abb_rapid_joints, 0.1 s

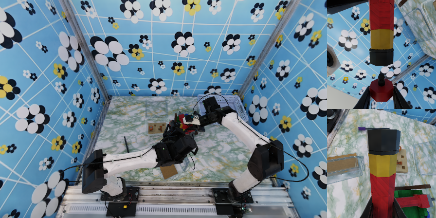R joints 21 94 81 -53 -44 -72, 308 -64 211, 4 75 -66, 97 12 20, 26. L joints -71 84 65 -14 -74 99, 270 31 298, 98 11 -15, -18 64 -74, 29. Camera -124 65 896, 64 1 -77, 1 -100 0
T_ROB_R: MoveAbsJ [20.6,94.2,80.8,-52.7,-44.0,-72.2], vmax, fine, tool0;
T_ROB_R: g_MoveTo 25.9;
T_ROB_L: MoveAbsJ [-71.1,83.7,65.2,-14.2,-74.2,99.1], vmax, fine, tool0;
T_ROB_L: g_MoveTo 28.8;

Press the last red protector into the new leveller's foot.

T_ROB_R: g_MoveTo 0.0;
T_ROB_L: MoveAbsJ [-71.1,83.9,65.3,-14.8,-74.0,98.5], vmax, fine, tool0;
T_ROB_L: g_MoveTo 0.0;
